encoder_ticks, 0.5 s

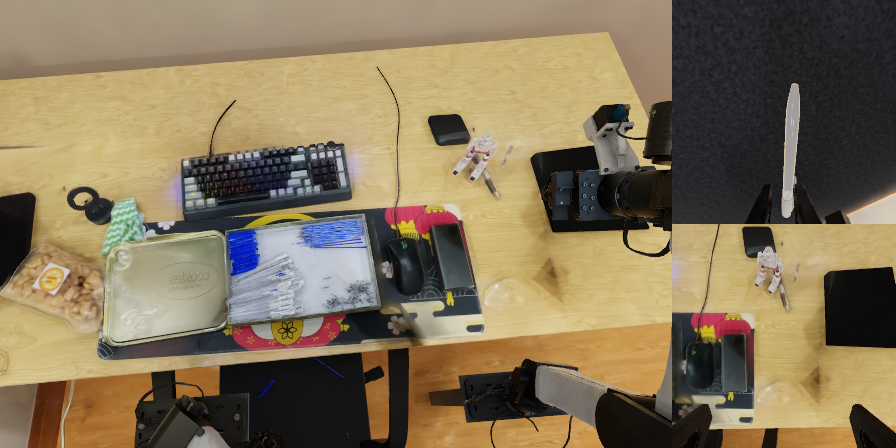R joints -12 76 97 -83 -5 -11, 276 -355 637, 47 -1 -88, 0 -100 1, 95. L joints -126 174 34 49 7 -5, -93 219 36, -8 8 -99, -85 51 12, 17. Camera 9 28 1214, 39 -2 -92, -7 -100 -1
1914,2917,3150,1104,1994,1926,95,613,4024,2432,2603,2123,1988,17

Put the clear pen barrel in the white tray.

1914,2917,3150,1104,1994,1926,95,606,4030,2422,2623,2124,1986,18
